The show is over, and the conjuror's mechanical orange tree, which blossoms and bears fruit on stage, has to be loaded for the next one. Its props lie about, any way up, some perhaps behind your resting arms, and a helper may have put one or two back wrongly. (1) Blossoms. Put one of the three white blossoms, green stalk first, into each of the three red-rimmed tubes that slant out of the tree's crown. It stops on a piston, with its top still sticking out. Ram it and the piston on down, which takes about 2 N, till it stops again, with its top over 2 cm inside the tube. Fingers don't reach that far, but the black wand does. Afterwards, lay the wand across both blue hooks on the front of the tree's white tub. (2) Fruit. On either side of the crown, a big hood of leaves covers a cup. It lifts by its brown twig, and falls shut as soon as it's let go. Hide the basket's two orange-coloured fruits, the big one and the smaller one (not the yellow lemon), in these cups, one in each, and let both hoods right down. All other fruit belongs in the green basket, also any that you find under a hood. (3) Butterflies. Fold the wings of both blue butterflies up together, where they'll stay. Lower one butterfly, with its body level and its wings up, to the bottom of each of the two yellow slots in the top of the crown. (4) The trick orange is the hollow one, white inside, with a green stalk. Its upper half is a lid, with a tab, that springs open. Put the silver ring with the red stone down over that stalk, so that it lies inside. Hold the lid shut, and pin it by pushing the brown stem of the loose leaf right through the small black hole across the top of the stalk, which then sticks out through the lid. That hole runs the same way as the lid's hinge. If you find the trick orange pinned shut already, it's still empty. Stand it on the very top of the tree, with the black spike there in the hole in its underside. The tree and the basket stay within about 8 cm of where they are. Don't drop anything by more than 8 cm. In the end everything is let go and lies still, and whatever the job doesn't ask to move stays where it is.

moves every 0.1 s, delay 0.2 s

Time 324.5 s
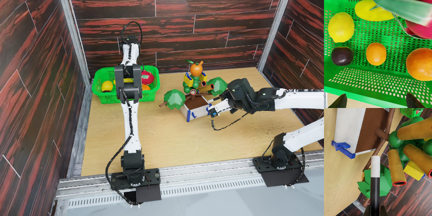C543 R567665440469552579451419534010 L454670485471591531595524520076

R473509496493486524491
R472507497493486524491
R470506497493486525491
R469507497492486525491
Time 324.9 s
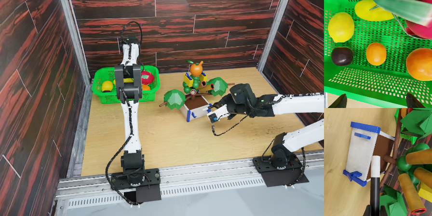C543 R562676438450555567459417538010 L454670485471591531595524520076

R469506497492485525491
R469504497493485525491
R470500498494485525491
R475491499498490521491
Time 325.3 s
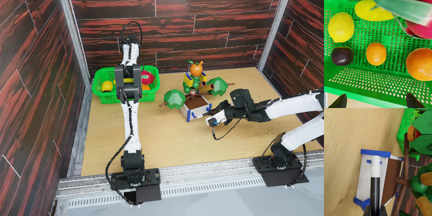C543 R556687435433554550467417545010 L454670485471591531595524520076

R481481502501494517491
R486474505504498513491
R489480512504501510491
R491490518503503506491
